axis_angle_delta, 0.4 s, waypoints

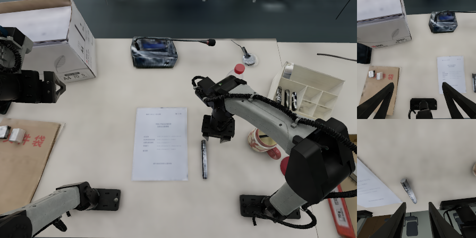R 217 -117 79, -30 -2 -95, -15 -99 6, 43. L 273 352 323, 48 1 -88, 0 -100 -1, 94. Camera 54 2 728, 34 2 -94, 4 -100 0

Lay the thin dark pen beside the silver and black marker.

right position: 0.1 -6.1 3.4; rotation: -0.40 -0.32 -0.86 24.0; gripper: 4.4
left position: 0.0 0.0 0.0
